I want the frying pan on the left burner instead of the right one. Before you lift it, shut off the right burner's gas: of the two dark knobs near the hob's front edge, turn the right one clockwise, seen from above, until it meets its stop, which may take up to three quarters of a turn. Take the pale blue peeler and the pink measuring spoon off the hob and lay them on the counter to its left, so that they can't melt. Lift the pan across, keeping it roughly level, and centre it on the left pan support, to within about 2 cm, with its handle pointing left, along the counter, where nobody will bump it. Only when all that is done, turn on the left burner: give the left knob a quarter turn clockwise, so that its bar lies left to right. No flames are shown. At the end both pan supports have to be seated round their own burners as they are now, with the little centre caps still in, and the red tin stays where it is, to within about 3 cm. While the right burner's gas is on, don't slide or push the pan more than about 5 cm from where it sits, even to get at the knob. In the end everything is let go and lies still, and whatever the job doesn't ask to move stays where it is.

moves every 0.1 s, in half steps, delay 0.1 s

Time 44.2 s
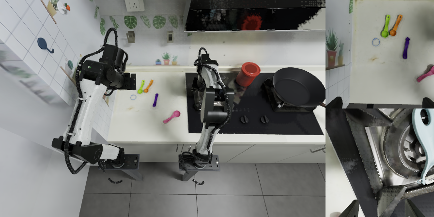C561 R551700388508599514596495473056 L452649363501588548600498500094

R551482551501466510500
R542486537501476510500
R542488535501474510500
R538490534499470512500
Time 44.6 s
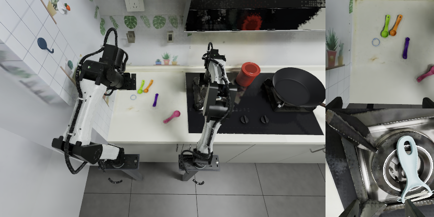C561 R560699395507599514599495485056 L452649363501588548600498500094

R543490545501470512500
R542494535501476512500
R527504522501476512500
R513510515501478512500
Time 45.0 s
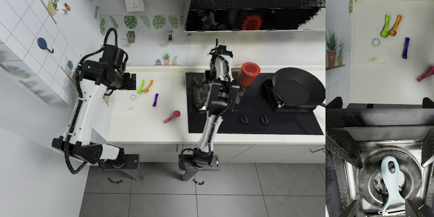C561 R568699402505599515600495496056 L452649363501588548600498500094

R507512514503480512500
R507510516503482512500
R507506518505486510500
R507502520507488510500
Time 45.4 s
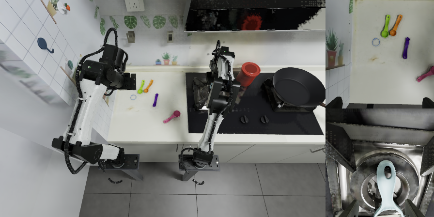C561 R570702402503599513600496507056 L452649363501588548600498500094

R507502518507490510500
R509502523507490510500
R509502523509492511500
R505500520509496511500
